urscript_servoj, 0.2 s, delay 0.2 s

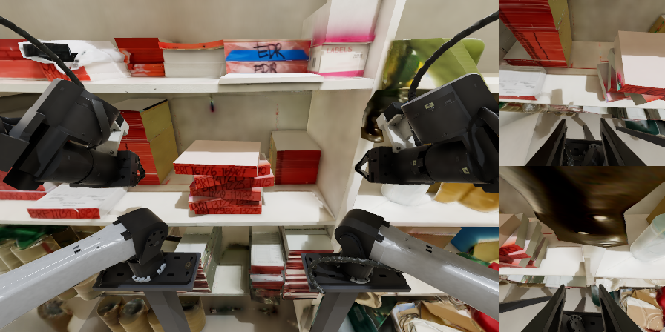R joints 46 5 50 -87 33 29, 99 -260 227, 83 7 -55, 5 -100 -5, 46. L joints -38 7 49 -88 -32 -29, 95 269 213, 79 6 -62, 7 -100 -1, 46. Camera -249 2 430, 87 0 -49, 1 -100 0
servoj([0.7999, 0.0826, 0.8775, -1.5155, 0.5820, 0.5141]) # right
rq_move(129) # right
servoj([-0.6642, 0.1300, 0.8495, -1.5328, -0.5601, -0.4993]) # left
rq_move(130) # left

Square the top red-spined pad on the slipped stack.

servoj([0.6644, 0.0398, 0.7429, -1.2332, 0.2527, 0.2879]) # right
rq_move(232) # right
servoj([-0.2757, 0.1353, 0.7296, -1.3677, -0.1443, -0.1292]) # left
rq_move(235) # left
